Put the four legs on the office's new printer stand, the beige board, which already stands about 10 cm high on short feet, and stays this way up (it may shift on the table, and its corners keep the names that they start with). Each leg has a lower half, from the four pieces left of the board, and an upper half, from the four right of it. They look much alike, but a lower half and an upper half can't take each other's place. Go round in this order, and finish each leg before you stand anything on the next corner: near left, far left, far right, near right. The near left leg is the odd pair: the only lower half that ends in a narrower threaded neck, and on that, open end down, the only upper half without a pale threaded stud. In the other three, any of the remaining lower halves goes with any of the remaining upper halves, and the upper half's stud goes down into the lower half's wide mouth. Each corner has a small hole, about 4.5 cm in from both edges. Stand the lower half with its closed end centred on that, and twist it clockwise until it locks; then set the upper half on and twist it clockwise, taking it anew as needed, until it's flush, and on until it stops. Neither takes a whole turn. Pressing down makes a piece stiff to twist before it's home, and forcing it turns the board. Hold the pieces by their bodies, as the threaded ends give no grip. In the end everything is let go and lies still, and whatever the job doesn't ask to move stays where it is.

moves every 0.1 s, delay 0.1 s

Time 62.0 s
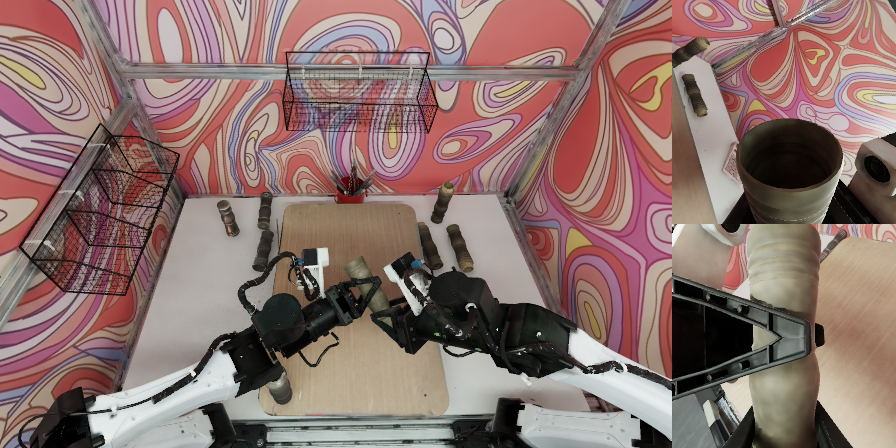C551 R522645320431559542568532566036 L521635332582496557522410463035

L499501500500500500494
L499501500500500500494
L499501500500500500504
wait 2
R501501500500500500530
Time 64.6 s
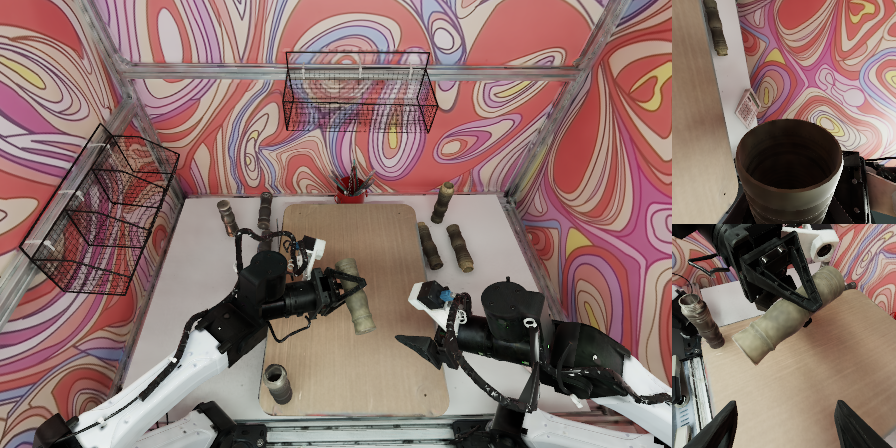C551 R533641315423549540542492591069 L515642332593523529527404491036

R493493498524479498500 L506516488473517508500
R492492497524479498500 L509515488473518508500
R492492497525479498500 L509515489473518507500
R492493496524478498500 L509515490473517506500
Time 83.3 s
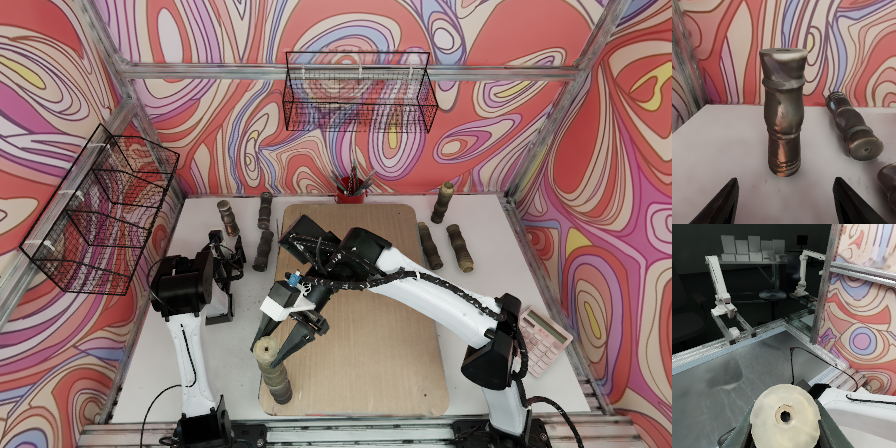C551 R475630294442519420419497558037 L421705408490507599599500510065

R497512501498505496500
R497513501498506496500
R496513501498507495500
R496513501498507495500
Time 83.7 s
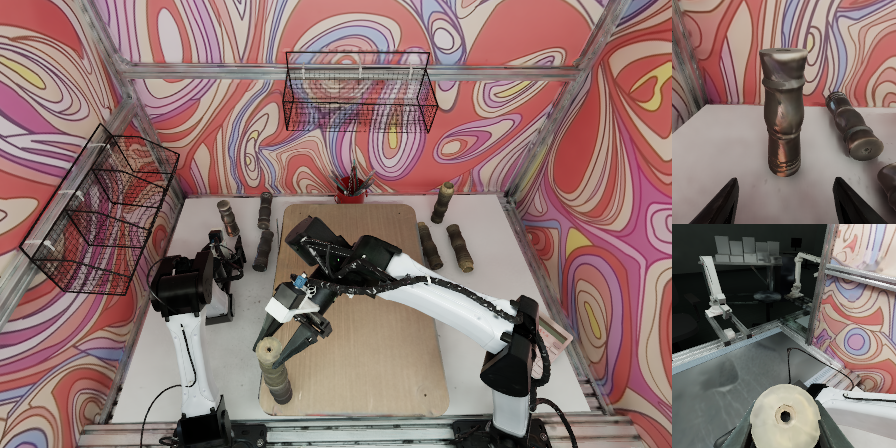C551 R476630294439517423421495561037 L421705408490507599599500510065

R495513502498508494500
R495513502497508494500
R495513502497509495500
R496513502497509495500
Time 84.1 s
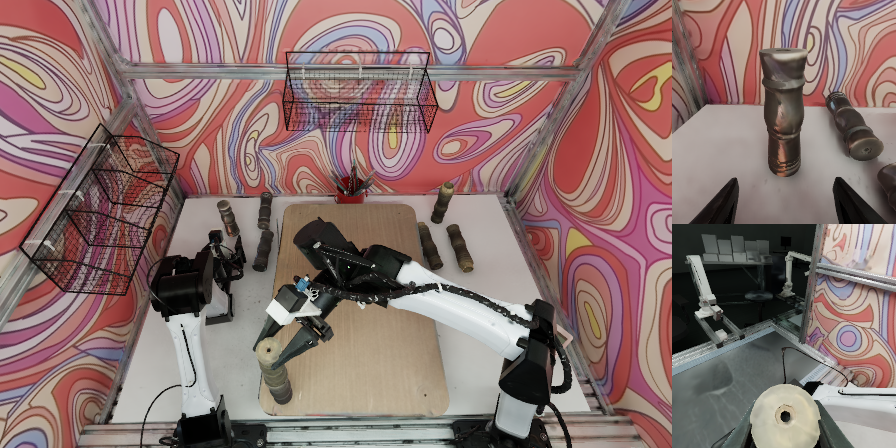C551 R476630294433518428426495567037 L421705408490507599599500510065

R496512502497511495500
R496512502497511495500
R496512502497513495500
R496512503496515496500
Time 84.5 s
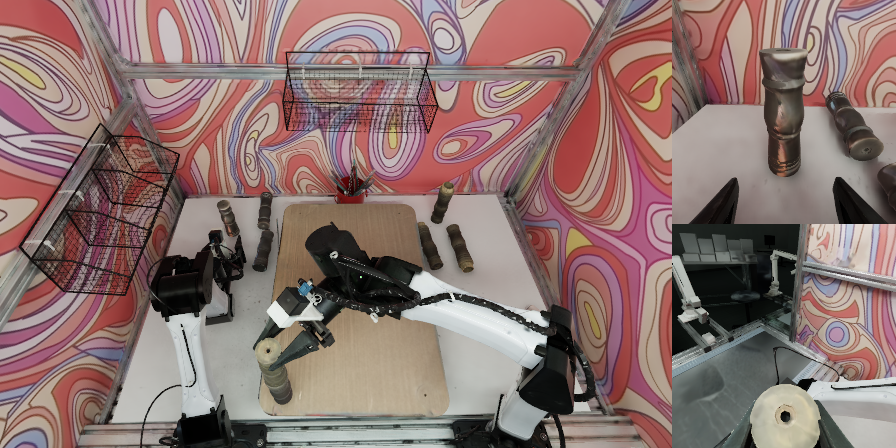C551 R475630294426518435434496575037 L421705408490507599599500510065

R496512503496518496500
R496511504496521497500
R496511504496524497500
R496511505496525497500
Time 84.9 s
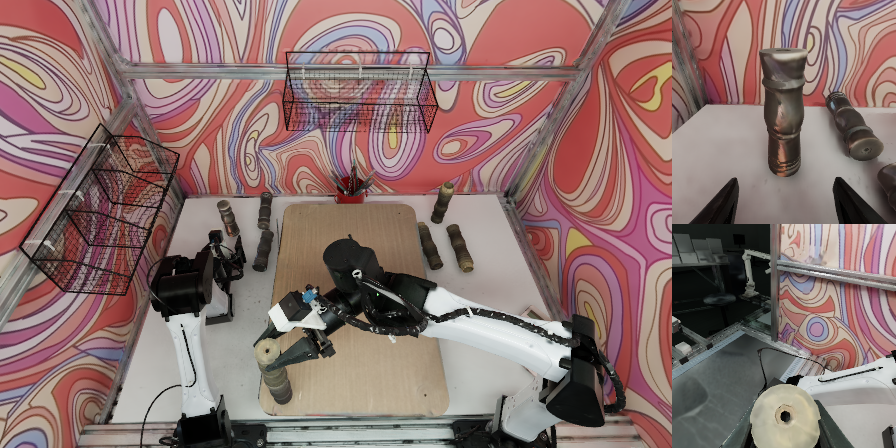C551 R475630294414517452451497587037 L421705408490507599599500510065

R497511505495526497500
R497511505495526497500
R499512504495526497500
R500511504496525497500
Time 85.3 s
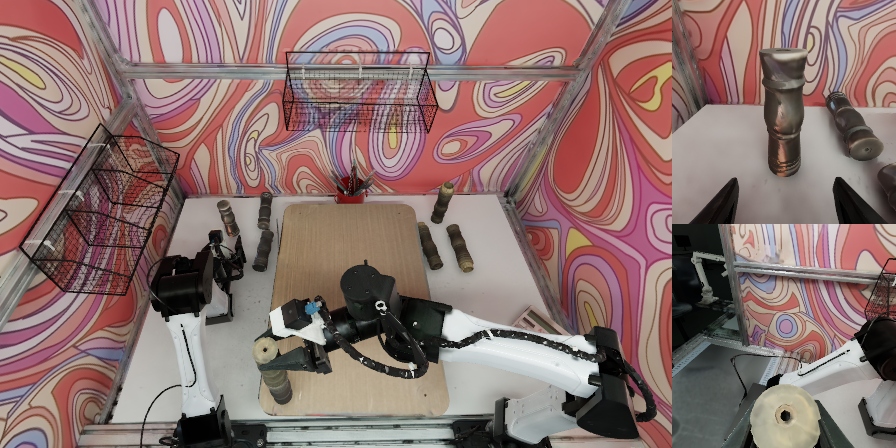C551 R473630296404517480479499598037 L421705408490507599599500510065

R502510502496525498500
R503509501497524498500
R504508501497524498500
R504507500497523498500
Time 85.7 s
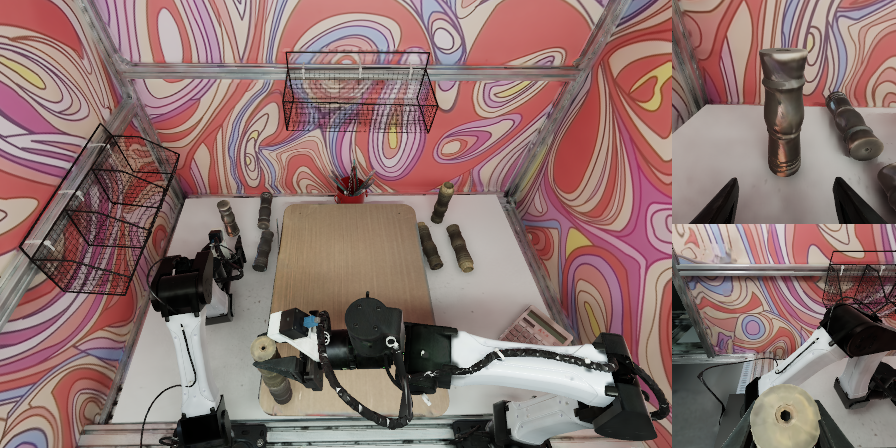C551 R472631297402518509509501600037 L421705408490507599599500510065

R505506500497523499500
R505505499497523499500
R504506500497523499500
R503506500497523499500
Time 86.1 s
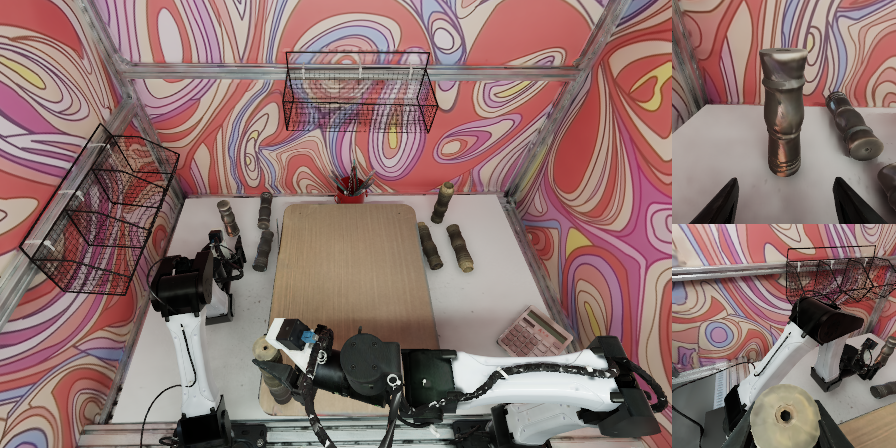C551 R473631298407518533534502594037 L421705408490507599599500510065

R502506500497523499500
R502506500497523499500
R502507499497523498500
R502507499497522498500
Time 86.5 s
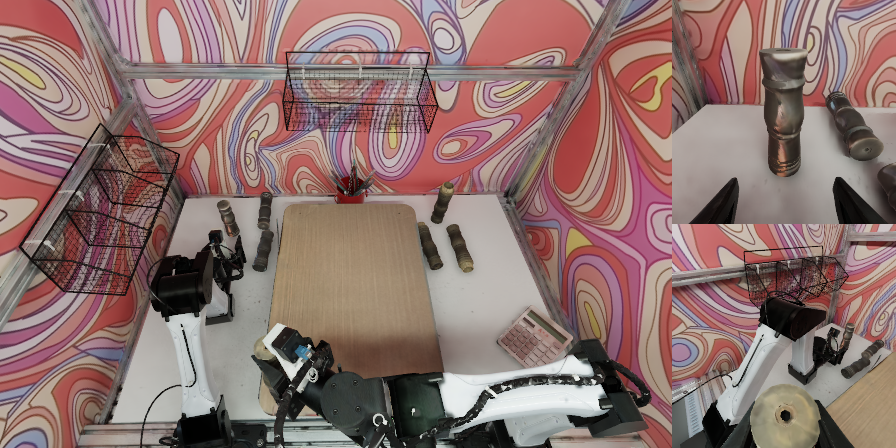C551 R474631299423517561562504578037 L421705408490507599599500510065

R502507499498521498500
R502508498498520498500
R501507498498512498500
R500507497498504498500
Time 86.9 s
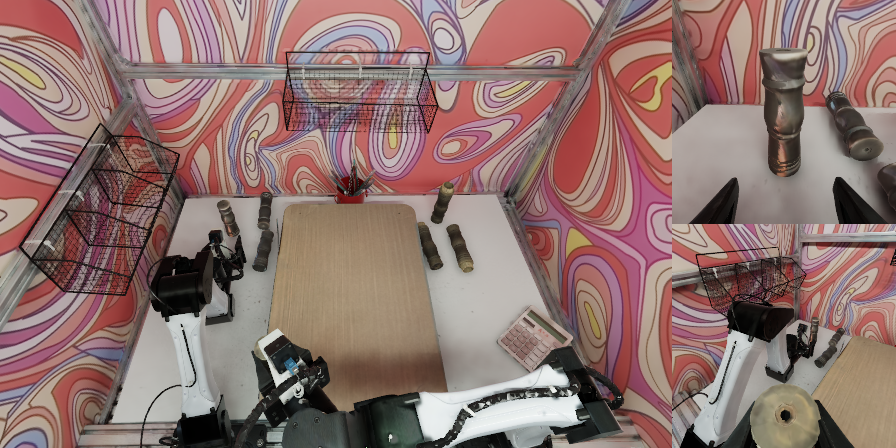C551 R475631300439517577579504561037 L421705408490507599599500510065

R499508497497498498500
R496507495498495497500
R495507495498494497500
R495507495498494497500
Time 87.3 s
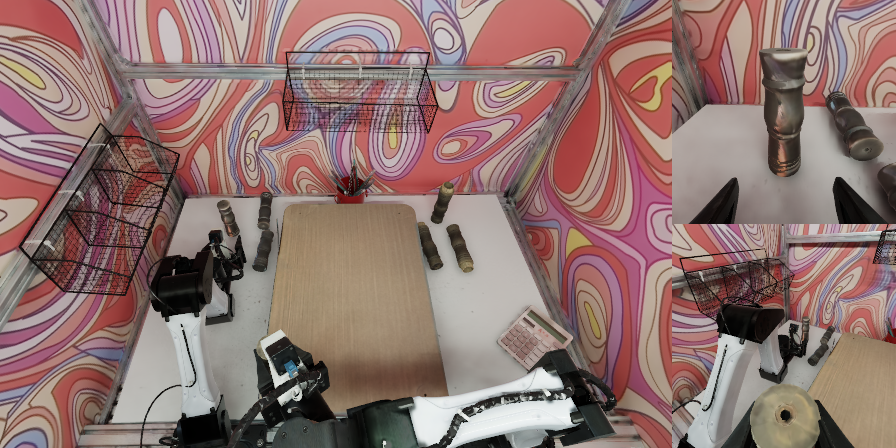C551 R475631300443517581582506557037 L421705408490507599599500510065

R495507494498494497500
R495507494498494497500
R495507494498494497500
R495507495498494497500
R495507494498494497500
R495507494498494497500
R495507494498494497500
R495507495498494497517
R495507495498494497517
R494503494498494499510
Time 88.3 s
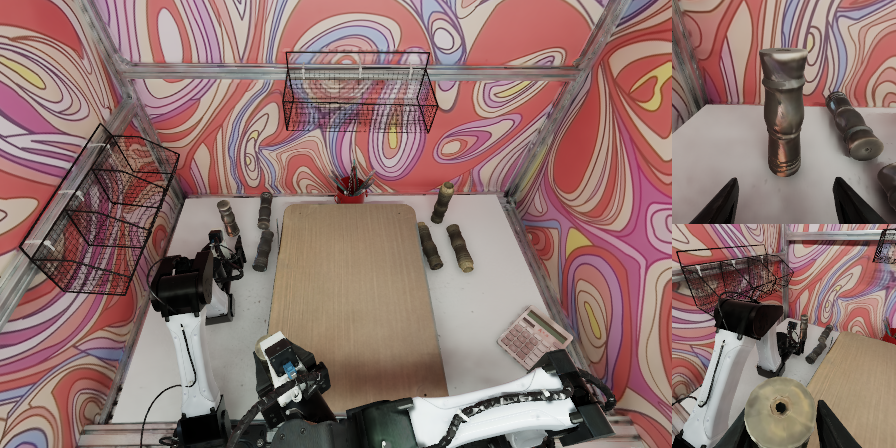C551 R476636300445520581582498557053 L421705408490507599599500510065

R493490494497494506500
R493484494496494509500
R494483495496495509500
R495482496497488508514
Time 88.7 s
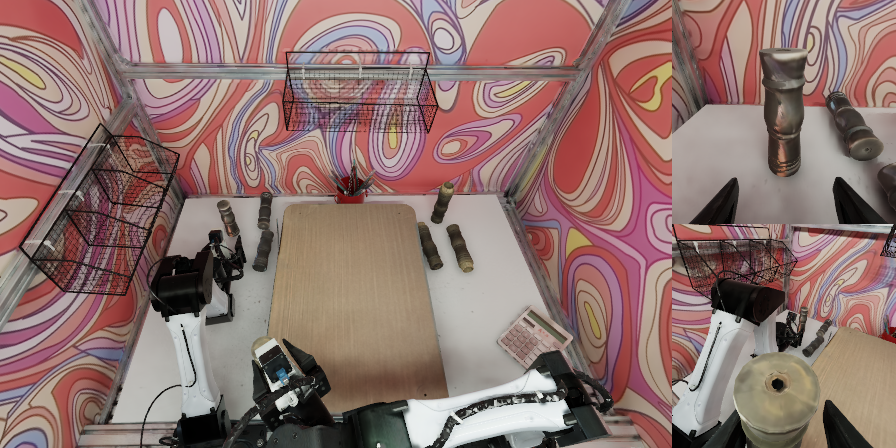C551 R475638299443523579580497559053 L421705408490507599599500510065

R496481498498482508514
R498481499500477506508
R497481499502474505500
R493482495502472505500
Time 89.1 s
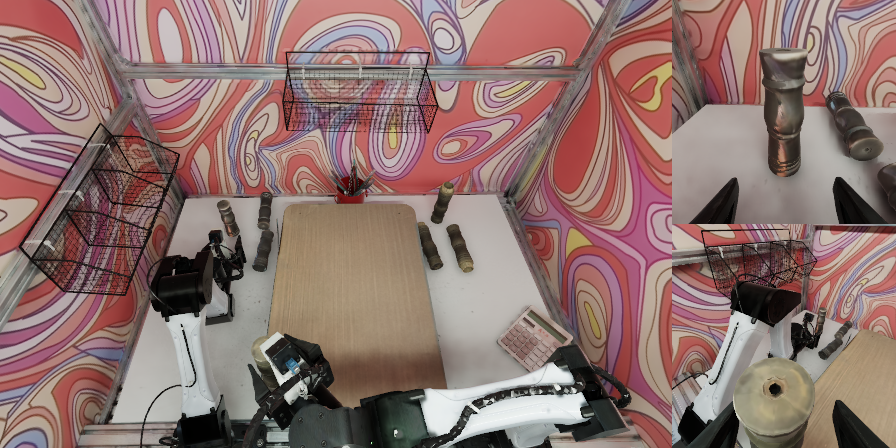C551 R475636300429523567569502572067 L421705408490507599599500510065

R491485492503470504500
R491486490503469504500
R492486488504469504500
R493485487504468505500
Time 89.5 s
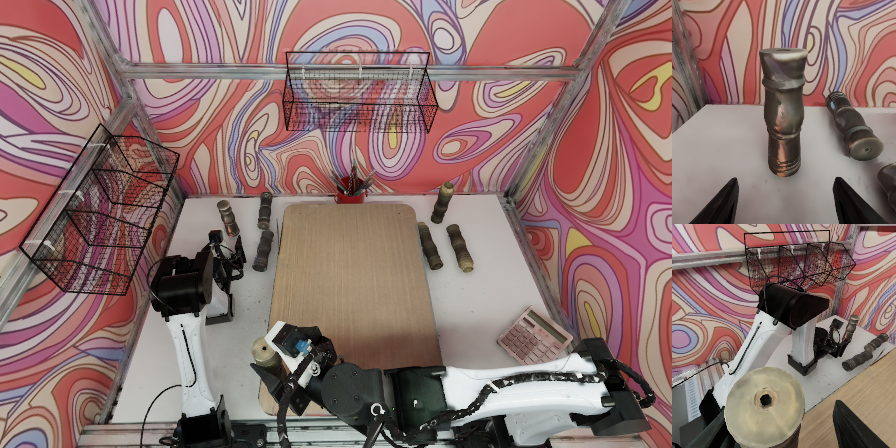C551 R475636300414523546548502588067 L421705408490507599599500510065

R493484485504468505500
R494484485504468505500
R495484484504468506500
R497485483504468506500
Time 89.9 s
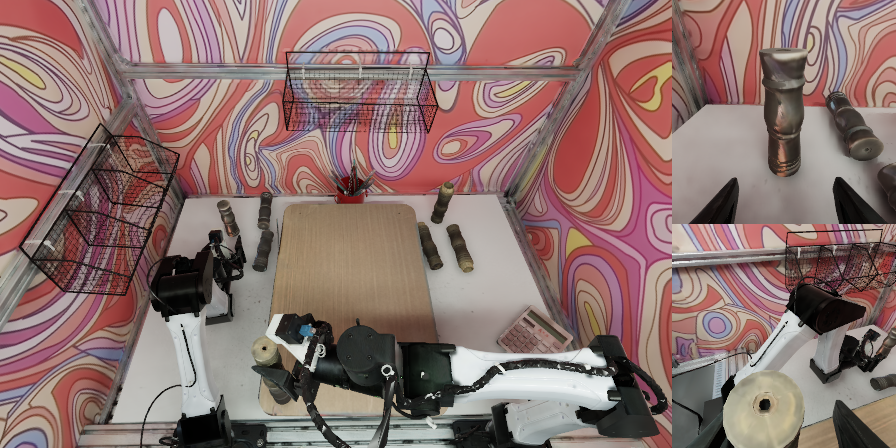C551 R473635300406523525526503597067 L421705408490507599599500510065

R499486483504467506500
R499485482504467506500
R499486482504467506500
R498487482504467506500
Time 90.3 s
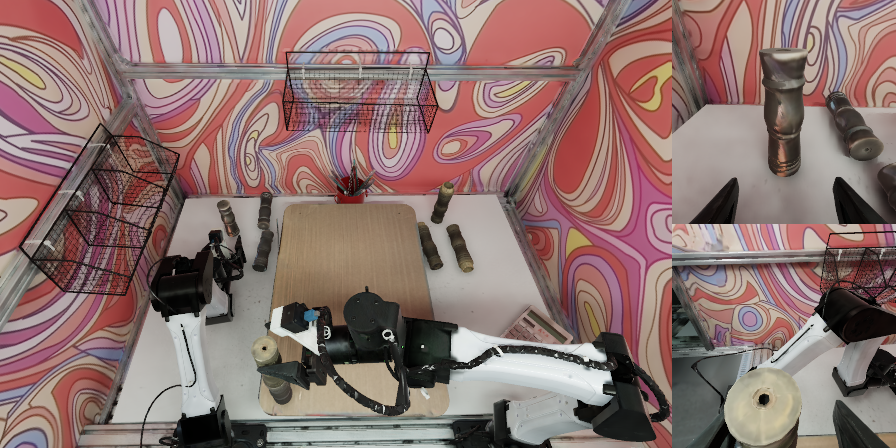C551 R474635299403522495496504600067 L421705408490507599599500510065

R497487483504467506500
R498488483504467505500
R500490483504467505500
R502492484504469504500
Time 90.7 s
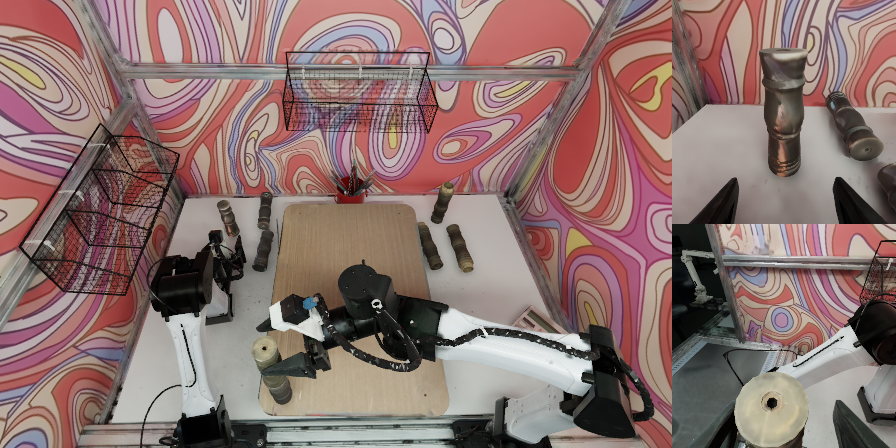C551 R473633298407519469468503595067 L421705408490507599599500510065

R503495486503472503500
R504496488502477502500
R504497489502482502500
R504498491501487501500
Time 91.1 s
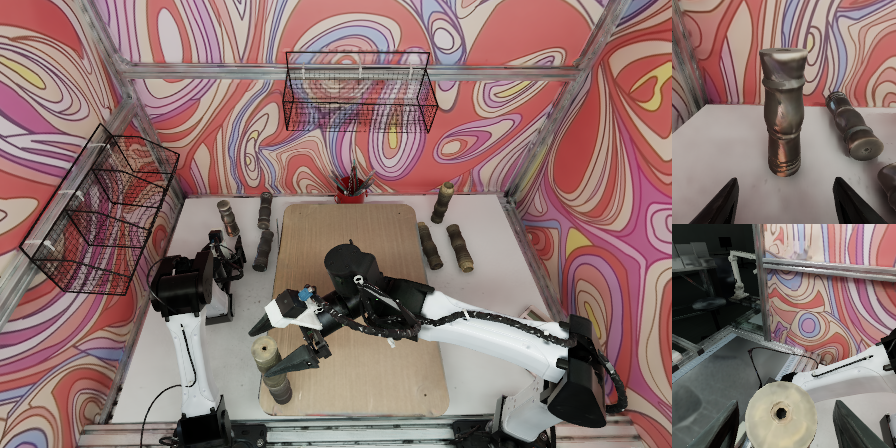C551 R473632296415517450449501586067 L421705408490508599599500510065

R502499494501492501500
R501499497501495501495
R500499499501496501495
R499499500501497501492
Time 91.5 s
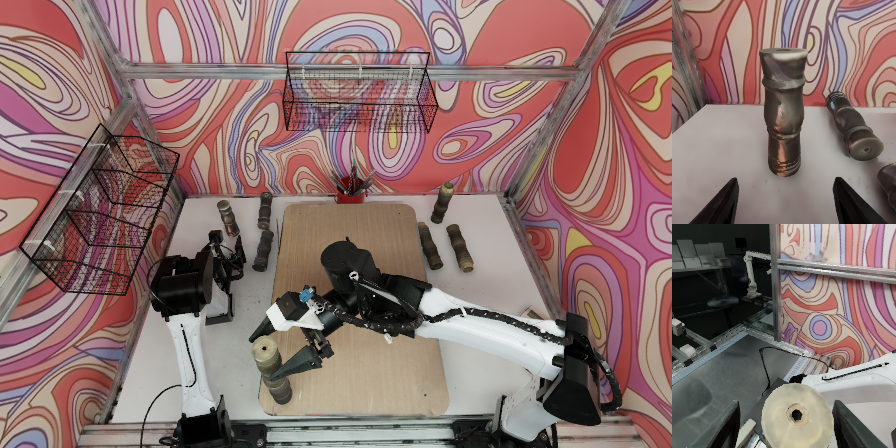C551 R474632294418517445444500583063 L421705408490508599599500510065

R499499500501498501492
R499500500500499500492
R500500500500500500492
R499499500500500500492
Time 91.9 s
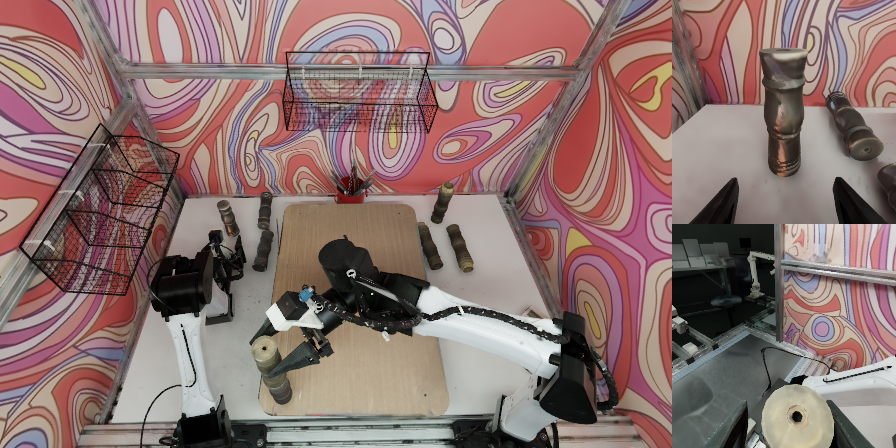C551 R474632294419517444443499582051 L421705408490508599599500510065

R499500500500500500492
R499500500500500500492
R500500500500500500492
R500500500500500500492
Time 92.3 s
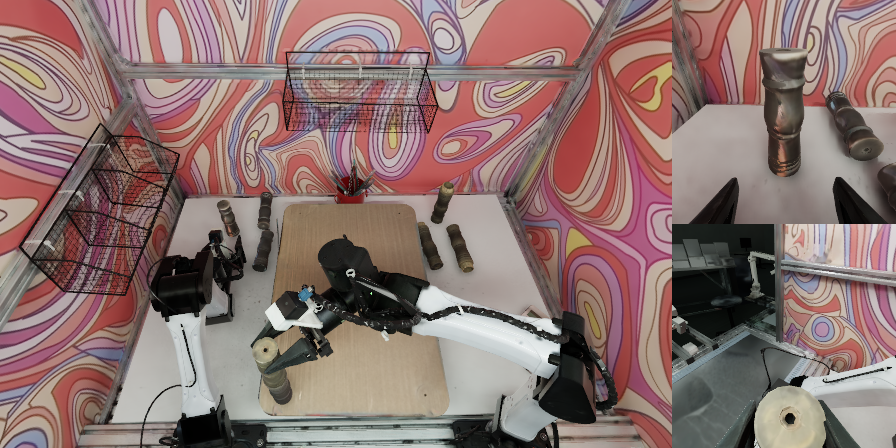C551 R474631294419517444443499582041 L421705408490508599599500510065

R500500500500500500492
R500500499500500500492
R500500499500500500495
R500500499500500500495
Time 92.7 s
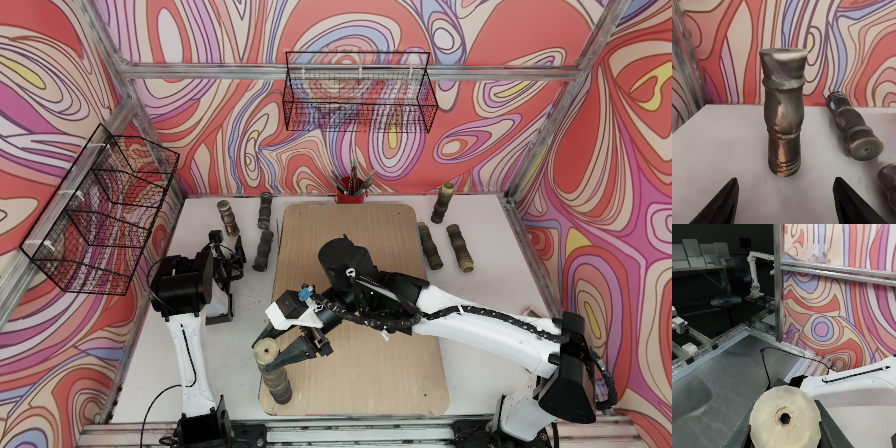C551 R474631294419517444443499582037 L421705408490508599599500510065

R500500500500500500506
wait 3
R500501500500504500500
R499503501499509500500
R499504503499516500500
R499505503500522500500
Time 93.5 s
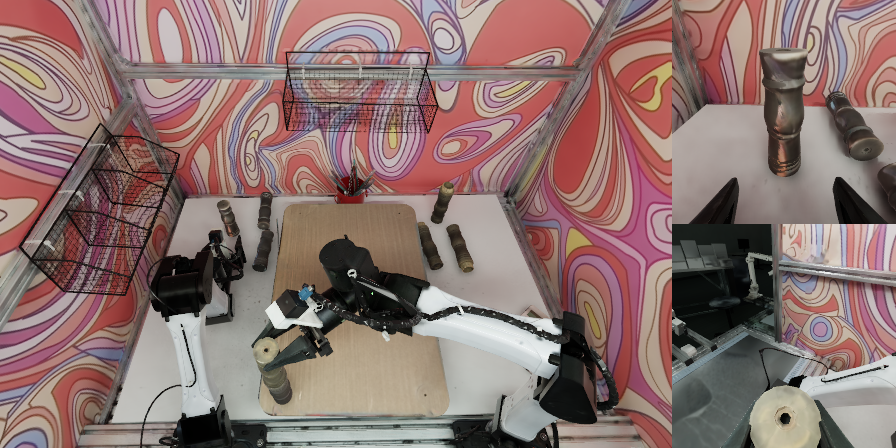C551 R474631295417516447446499584037 L421705408490508599599500510065

R498506505499526500500
R497507506499527500500
R498507507498528499500
R498506507498528499500
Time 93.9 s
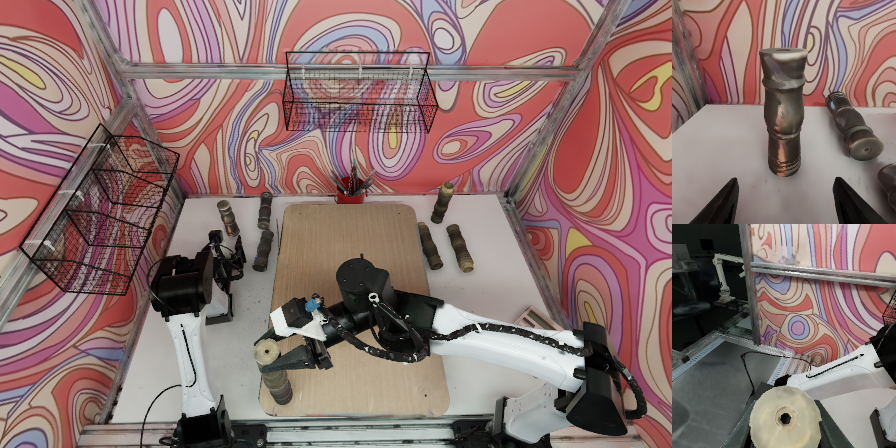C551 R473631295408515464464498593037 L421705408490508599599500510065

R499507508497529498500
R500506508497529499500
R501507510497529499500
R502507510497529499500
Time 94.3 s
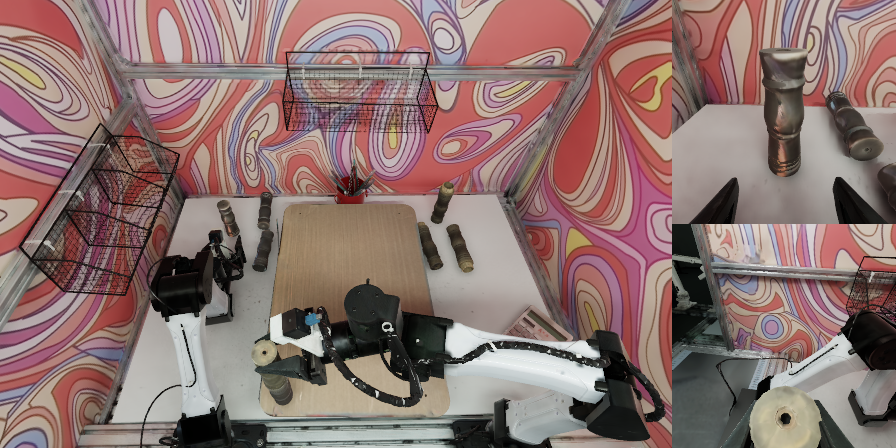C551 R472631295402515491491498600037 L421705408490508599599500510065

R503506509497522499500
R504507508498516499507
R505507507498510499500
R505507506498507500500
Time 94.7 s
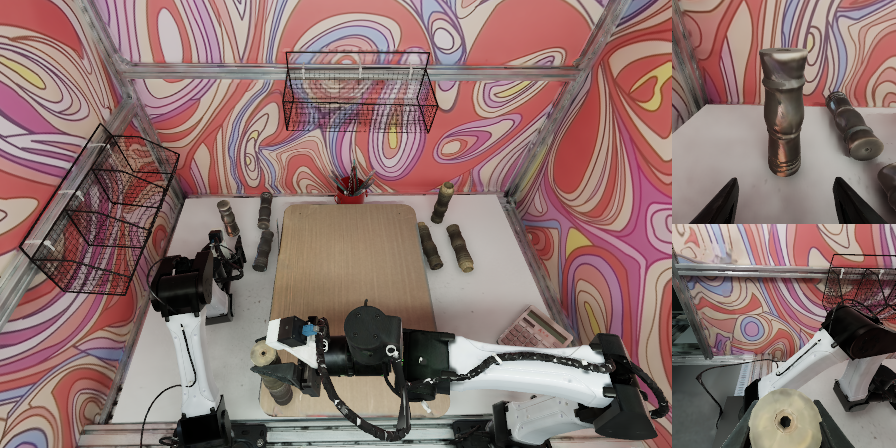C551 R472631296401516504504499600037 L421705408490508599599500510065

R505507505498506500500
R505507505499505500500
R504506505499505499500
R503506504499503498500
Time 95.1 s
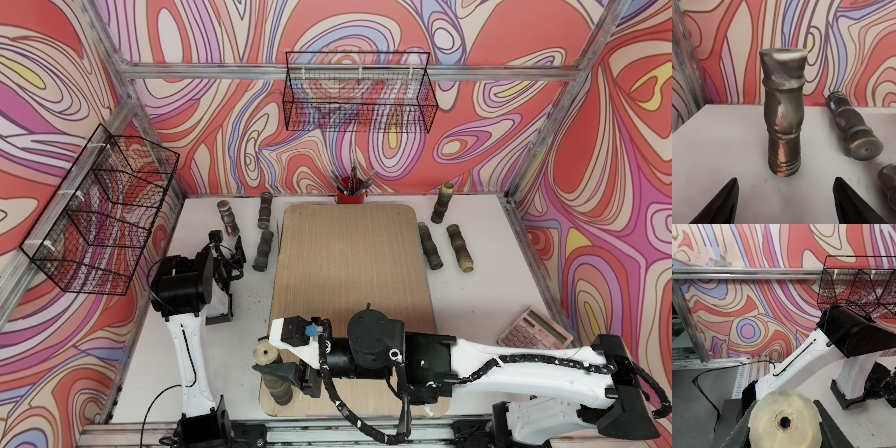C551 R472631296401514507507500600037 L421705408490508599599500510065

R501506502500502498500
R501506502
R500506501
R500506501
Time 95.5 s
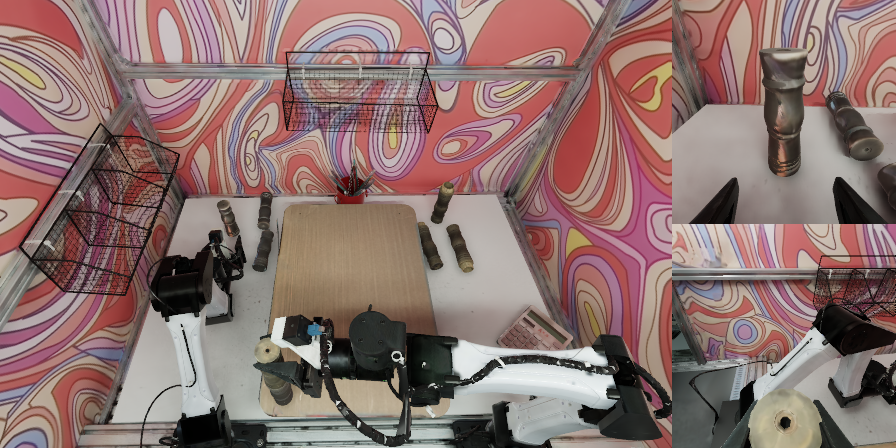C551 R473631297401514509509500600037 L421705408490508599599500510065

R500506501
R500506501
R500506501
R500506501
R500505500
R500505500
R500505500
R500505500
R500505500
R500505501499505498500
R500505502499509498500
R500505504498517498500
R501505505498523498500
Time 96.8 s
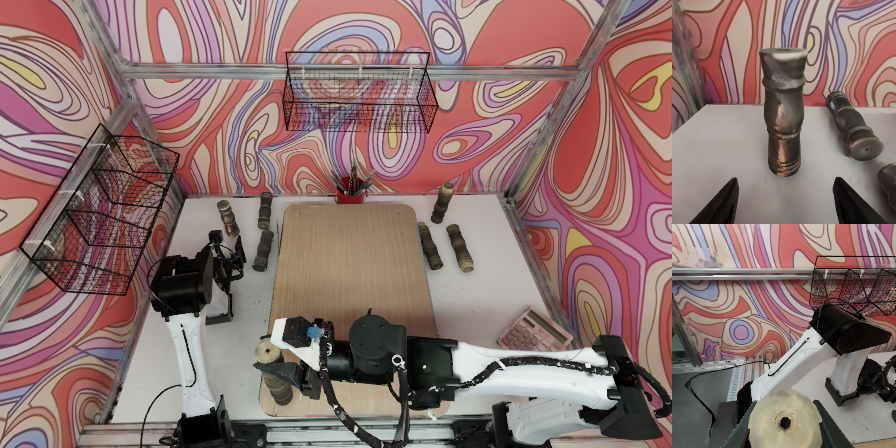C551 R473632297402514516516500599037 L421705408490508599599500510065

R501505506497527499500
R501504507497528499500
R499503507497521499500
R499503507498514499500
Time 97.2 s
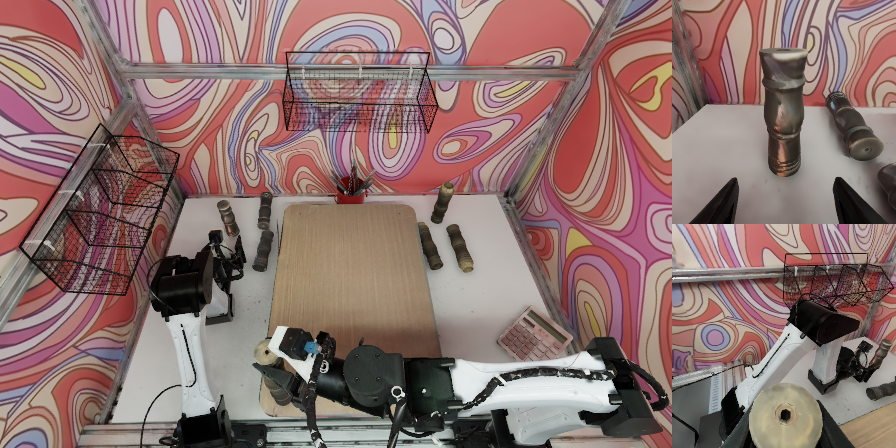C551 R473632297408514538538500593038 L421705408490508599599500510065

R499503506498508499500
R499503505498506499500
R498502503498504499500
R497502503498503499500
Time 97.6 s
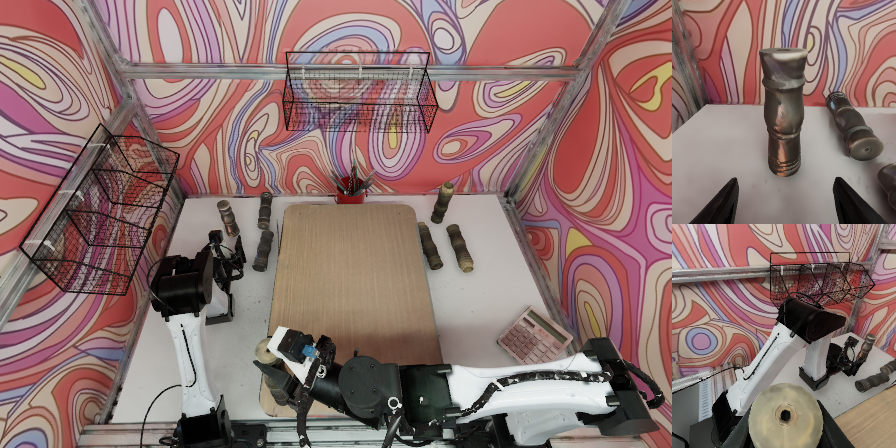C551 R474632298411515542543500590038 L421705408490508599599500510065

R497502503
R498502502
R498502500
R499502499
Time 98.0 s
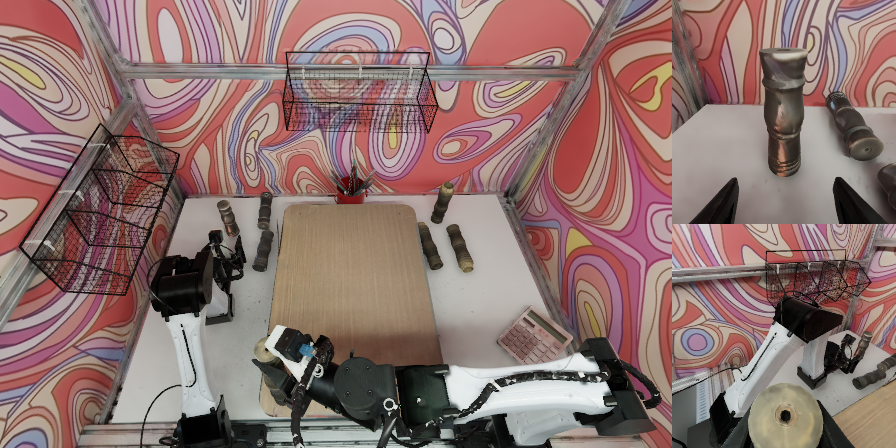C551 R473632298412516544545501589037 L421705408490508599599500510065

R499502499
R499502499
R499502499
R499502499
R499501499
R499501499
R499501499
R499501498
R499501498500499500529 L499501510
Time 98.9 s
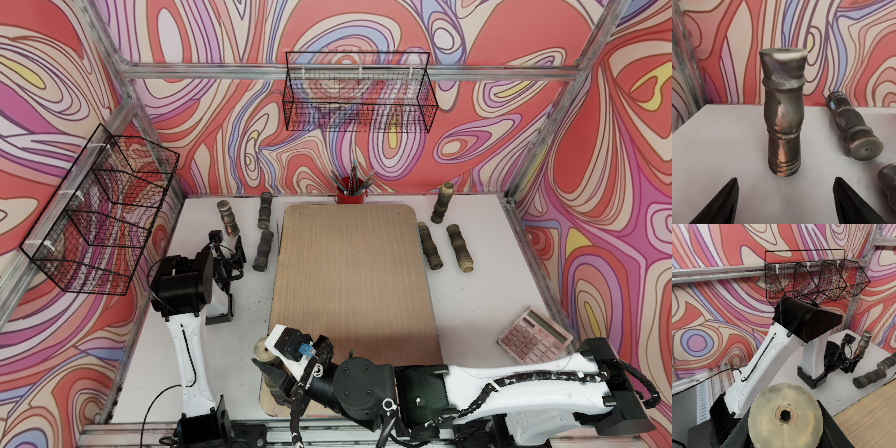C551 R473632298412516544545501589037 L421705408490508599599500510065

R499501499500499500529 L498502520
R511491494500499503516 L496504532
R523469488500499510500 L496509537
R534457485499499514500 L498512535497500500500
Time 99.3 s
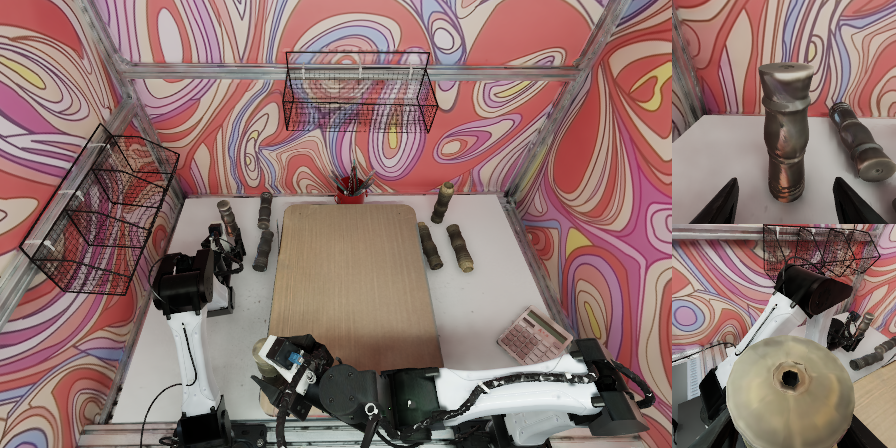C551 R475644298415528544545495589065 L419703417490503599599500510065

R539450481499499516500 L500514531496500499500
R539453494492496515500 L500514524495500499500
R536461507486493513500 L500512520495499499500
R531469519481490511500 L501510512496499499500
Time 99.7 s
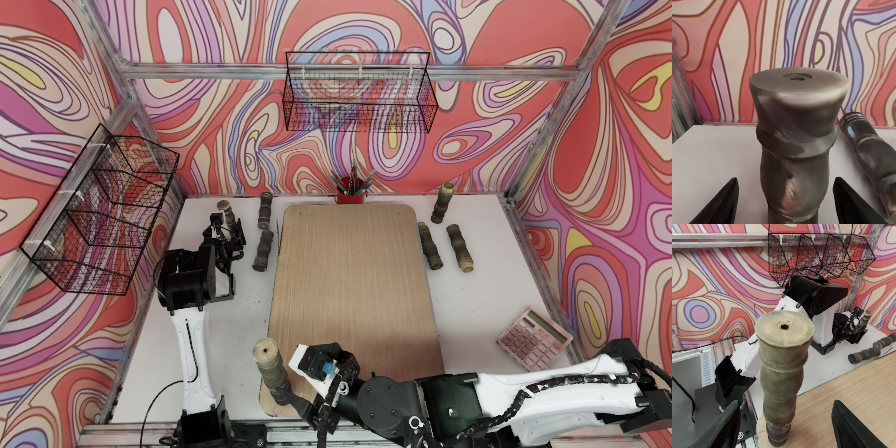C551 R485638294413527541543499590065 L418704425490504599599500510065

R527475524479488510500 L502509507497499500500
R520480522478487509500 L503509503497500500494
R515481519479485508500 L503507502497500500494
R510478518480485509500 L503505502498500500488
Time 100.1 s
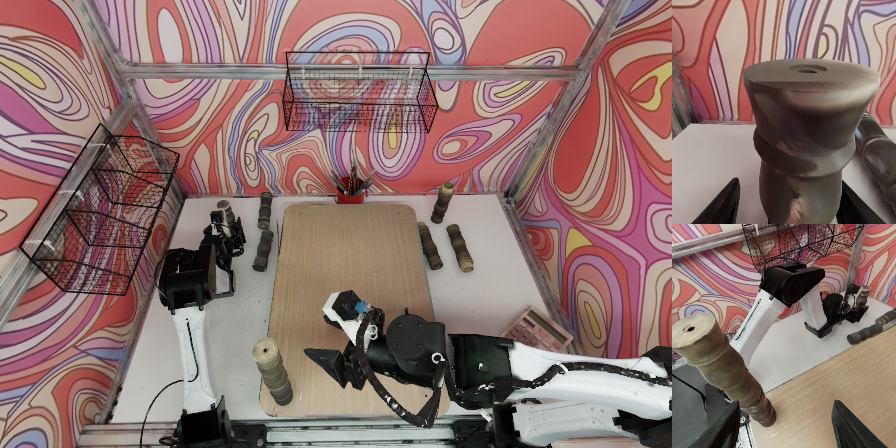C551 R496640310414538533543521588065 L417706426490506599599500511060

R507471518481485512500 L503503503499500500488
R503464518483485514500 L503502503499500500488
R501464519484485514500 L503502502500500500488
R501465520486485514500 L501502500499500500488
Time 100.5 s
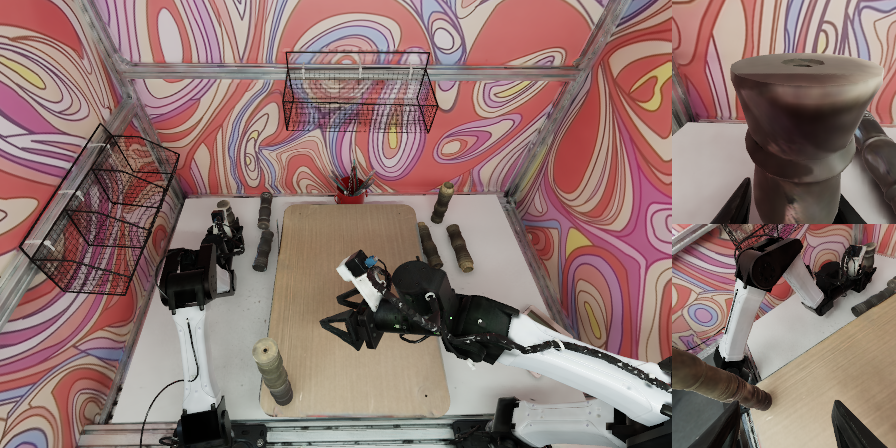C551 R501643322413546520541543580065 L418706427490507599599500510042

R501465521487486514500 L500502499500499500488
R502466521488486515500 L499500499500499500488
R502466522489486515500 L499500499500499500488
R503467523489486515500 L499500499500500500494
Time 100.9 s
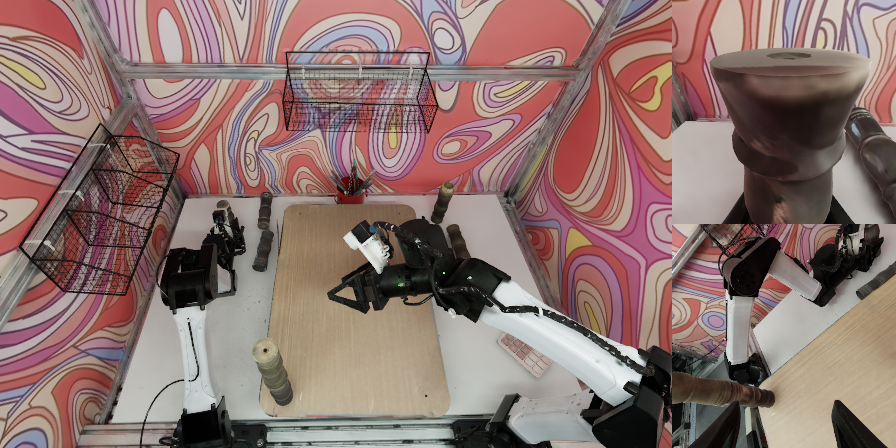C551 R503644335412546508538561569065 L418707427490507599599500510036

R503467524490487515500 L499500499500500500494
R503469524490487515500 L499500499500500500494
R504470525490487515500 L499500499500500500504
R501469513496489514500
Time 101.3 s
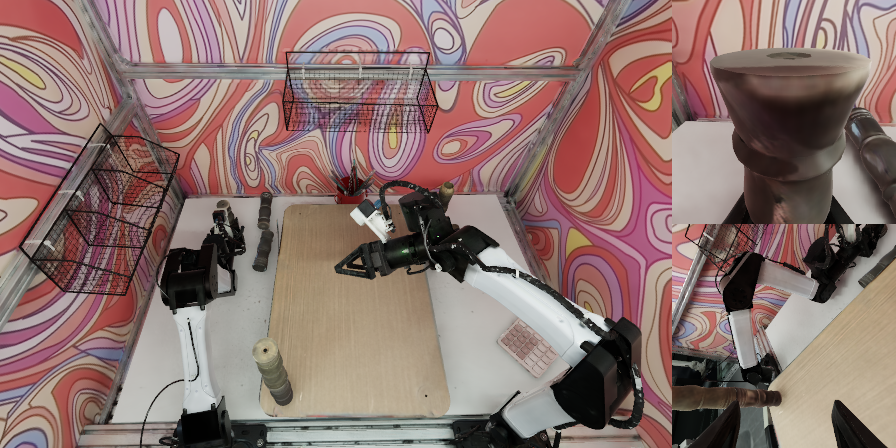C551 R506645347409542496533576556065 L418707427490507599599500510036

R501470511497489513500
R502470509499490513500
R501470513499491514500
R502473509503492512500
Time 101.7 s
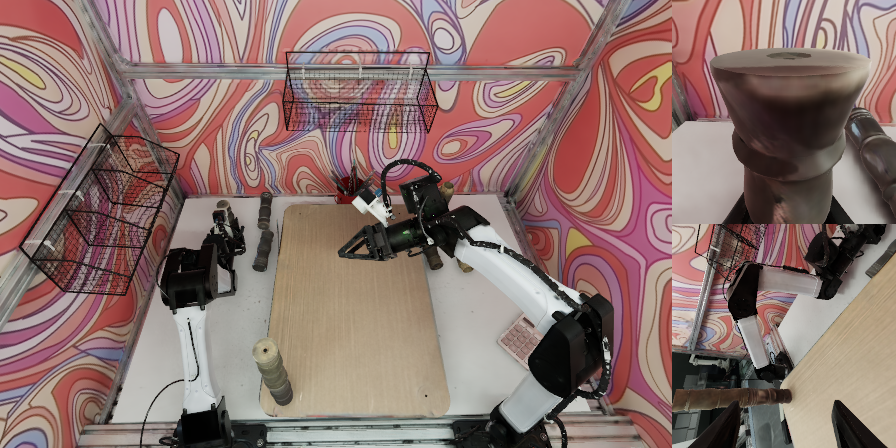C551 R507645354408537488528584546065 L418707427490507599599500510036

R501474506504493512500
R499471505505492512500
R499471507506493512500
R500472508506494511500
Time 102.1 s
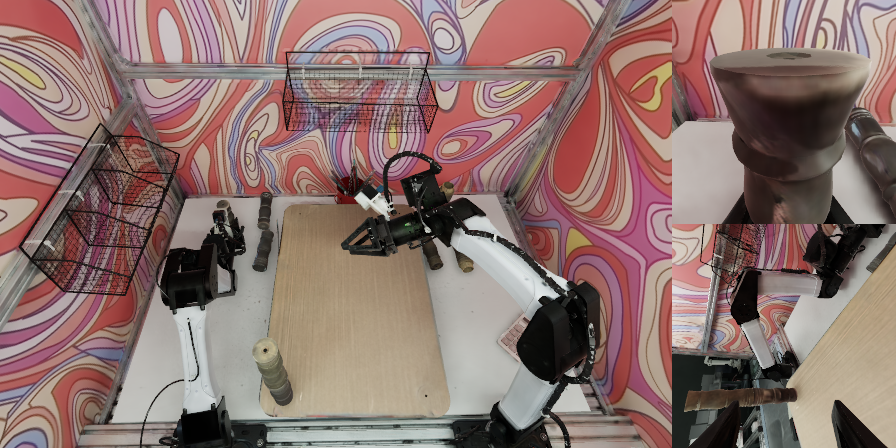C551 R508646357407534484526588539065 L418707427490507599599500510036

R501474506506494511500
R500473505507494511500
R500473505507494511500
R500474505508494511500
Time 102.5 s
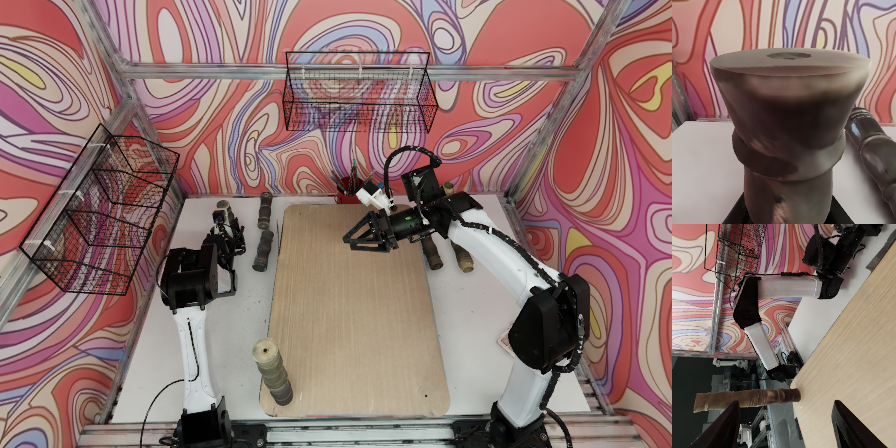C551 R509646360407532482525590535065 L418707427490507599599500510036

R499474502509494511500
R499473499510494510500
R498473498511494510500
R498472498511495510500
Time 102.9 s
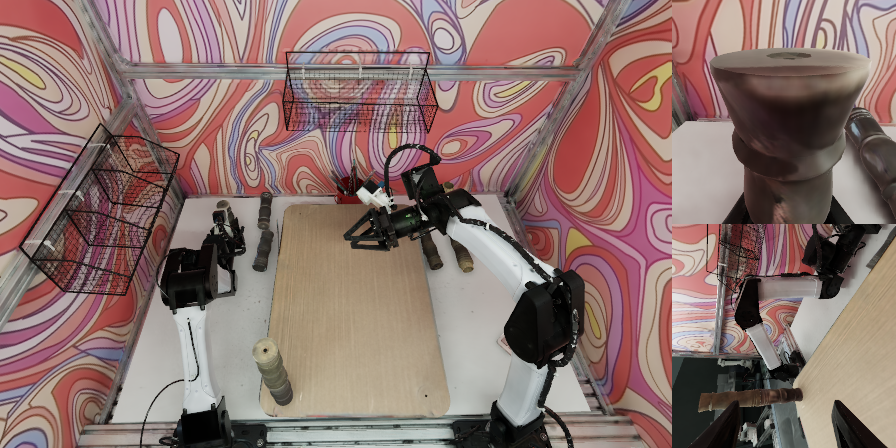C551 R509646361407531481524591533065 L418707427490507599599500510036

R498473498511495510500
R498474499511495510500
R498476499511496509500
R499480500510497507500
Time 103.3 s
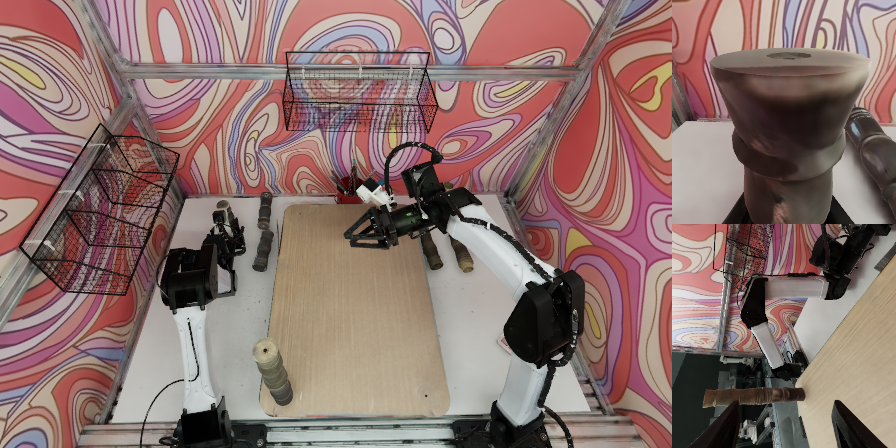C551 R509643361406527480519591537065 L418707427490507599599500510036

R500488499506498504500
R500491499504499502500
R501494499
R501498499
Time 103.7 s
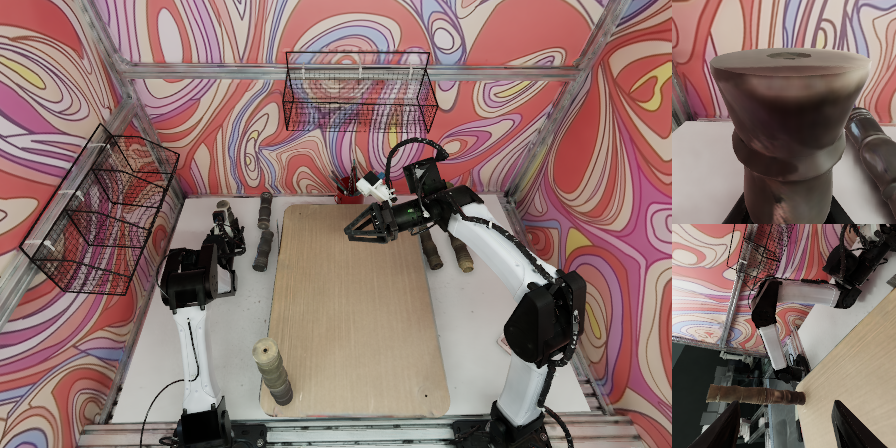C551 R508640361405525479514589542065 L418707427490507599599500510036

hold
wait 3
L500488500
L500476500
L505464496501502506500
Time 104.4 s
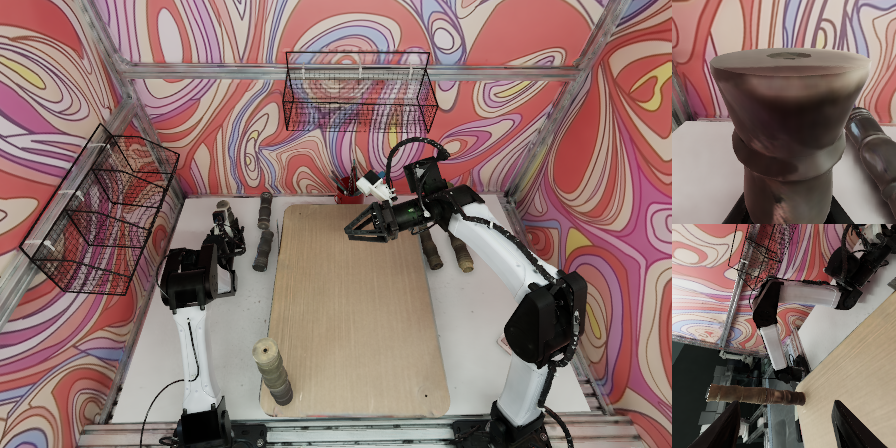C551 R508639361405525479514589543065 L418707426490509599599500510036

L510452494504504512500
R500502500 L516443491508507518500
R500502500 L522438490510509523500
R500502500 L528439487511510525500
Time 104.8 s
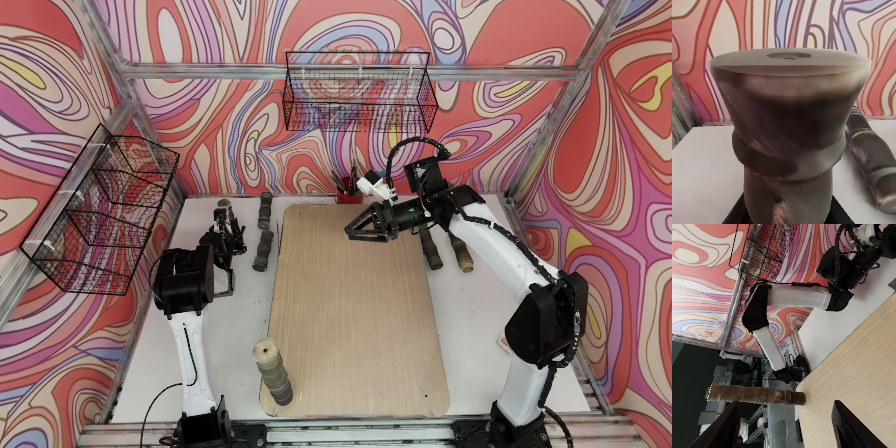C551 R509639361405525479514589543065 L421700422493510599599511506036

R500502500 L532440485512511526500
L533442484513511526500
L532442483515511526500
L532441482516510526500
